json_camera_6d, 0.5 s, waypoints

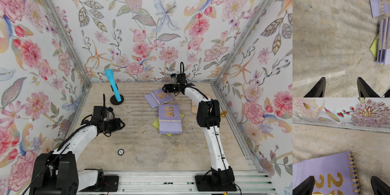R 180 -73 1023, -43 -3 90, 90 -5 42, 89. L -162 179 771, 47 20 86, 84 -38 -38, 50. Camera 798, 0 -64 -77
{"right": {"position": [0.180, -0.073, 1.023], "rotation": [-0.034, -0.998, -0.048, 0.904, -0.052, 0.424], "gripper": 0.089}, "left": {"position": [-0.162, 0.179, 0.771], "rotation": [-0.252, -0.903, 0.348, 0.844, -0.381, -0.377], "gripper": 0.050}}

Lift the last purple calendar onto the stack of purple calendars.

{"right": {"position": [0.172, -0.078, 1.023], "rotation": [-0.035, -0.996, -0.076, 0.899, -0.065, 0.434], "gripper": 0.090}, "left": {"position": [-0.155, 0.169, 0.768], "rotation": [-0.230, -0.921, 0.313, 0.825, -0.355, -0.439], "gripper": 0.049}}
